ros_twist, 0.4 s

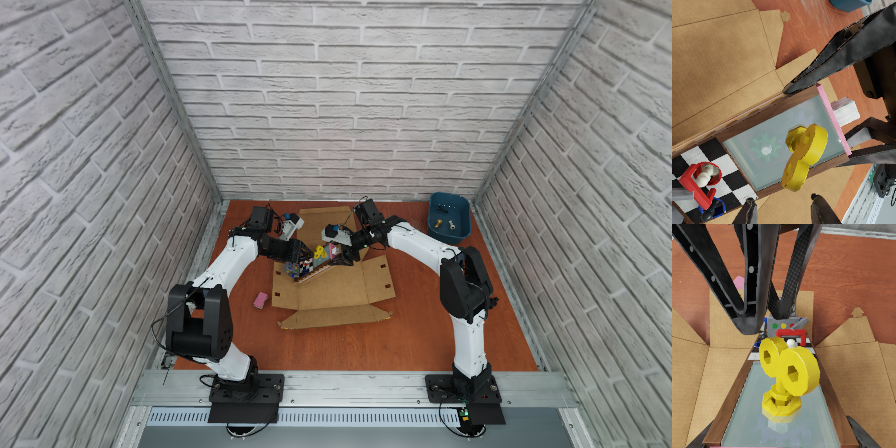R 359 74 157, -6 80 -59, 100 9 3, 68. L 340 148 177, 22 -72 -65, -40 -68 62, 29. Camera -124 64 901, 63 -1 -78, 0 -100 1

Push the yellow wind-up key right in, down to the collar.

right_twist: {linear: {x: 0.000, y: 0.000, z: -0.001}, angular: {x: 0.01, y: 0.00, z: 0.00}}
right_gripper: {position: 0.058}
left_twist: {linear: {x: 0.001, y: -0.001, z: -0.001}, angular: {x: 0.01, y: 0.00, z: 0.00}}
left_gripper: {position: 0.029}
